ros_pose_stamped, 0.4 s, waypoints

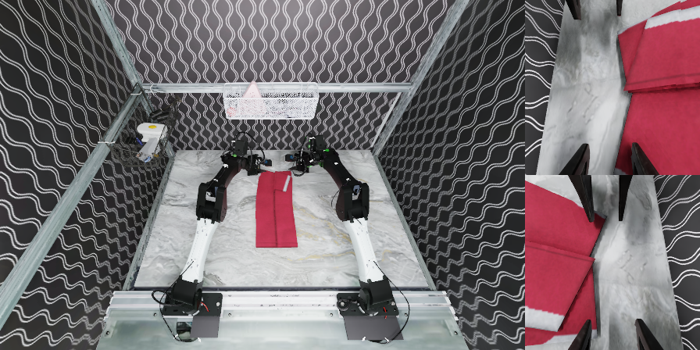R 607 -83 59, 34 67 -66, 90 -2 44, 37. L 608 52 40, 35 -70 -62, -86 2 -50, 33. Camera -120 58 895, 62 0 -78, 0 -100 0
right_pose: {position: {x: 0.6067, y: -0.0826, z: 0.0591}, orientation: {x: -0.592, y: -0.693, z: -0.400, w: 0.094}}
right_gripper: {position: 0.0365}
left_pose: {position: {x: 0.6081, y: 0.0515, z: 0.0399}, orientation: {x: 0.555, y: -0.709, z: 0.425, w: 0.089}}
left_gripper: {position: 0.0329}

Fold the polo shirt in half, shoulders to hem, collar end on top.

right_pose: {position: {x: 0.6019, y: -0.0818, z: 0.0153}, orientation: {x: -0.593, y: -0.694, z: -0.393, w: 0.110}}
right_gripper: {position: 0.0318}
left_pose: {position: {x: 0.6039, y: 0.0564, z: 0.0150}, orientation: {x: 0.559, y: -0.711, z: 0.415, w: 0.096}}
left_gripper: {position: 0.0335}
